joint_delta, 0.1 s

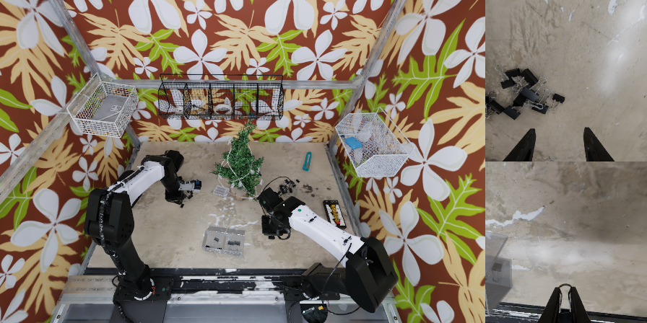R joints 36 74 50 -56 1 35, 189 -168 86, 12 8 -99, 2 -100 -8, 11. L joints -12 105 81 -64 2 68, 337 224 88, 2 -5 -100, -99 -14 -1, 44. Camera -116 -51 891, 64 0 -77, 0 -100 0

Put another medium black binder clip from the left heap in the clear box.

R604462502480561657494 L536566548495481650501
